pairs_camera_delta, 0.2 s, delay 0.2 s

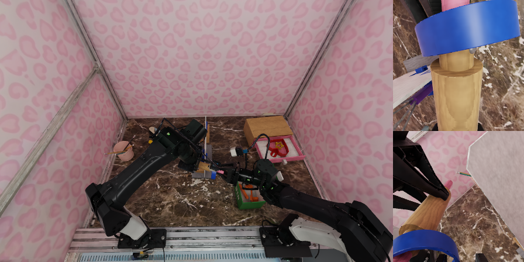R 88 158 708, -95 -18 27, 30 -20 93, 26. L 0 132 693, 28 44 85, -36 87 -33, 27. Camera 873, -2 -64 -77

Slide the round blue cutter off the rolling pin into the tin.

R: position x=+0 y=+0 z=+0 rotation rx=+0.1 ry=+0.0 rz=+0.1 grip=-4 | L: position x=+0 y=+0 z=+0 rotation rx=+0.1 ry=-0.1 rz=+0.0 grip=-10
